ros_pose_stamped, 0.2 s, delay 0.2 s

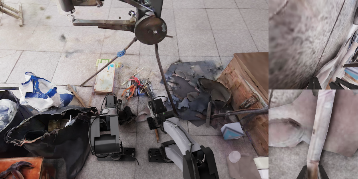R 175 -69 27, 27 11 -96, 34 -94 -1, 17. L 214 45 16, 26 -70 -67, 35 -58 74, 0. Camera -154 39 933, 52 1 -86, 3 -100 0
right_pose: {position: {x: 0.1750, y: -0.0690, z: 0.0271}, orientation: {x: -0.975, y: -0.169, z: -0.143, w: 0.033}}
right_gripper: {position: 0.0170}
left_pose: {position: {x: 0.2140, y: 0.0452, z: 0.0160}, orientation: {x: 0.886, y: 0.218, z: 0.045, w: 0.406}}
left_gripper: {position: 0.0000}

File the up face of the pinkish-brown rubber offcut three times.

right_pose: {position: {x: 0.1808, y: -0.1176, z: 0.0233}, orientation: {x: -0.976, y: -0.166, z: -0.141, w: -0.002}}
right_gripper: {position: 0.0000}
left_pose: {position: {x: 0.1923, y: 0.0524, z: -0.0033}, orientation: {x: 0.899, y: 0.238, z: 0.015, w: 0.367}}
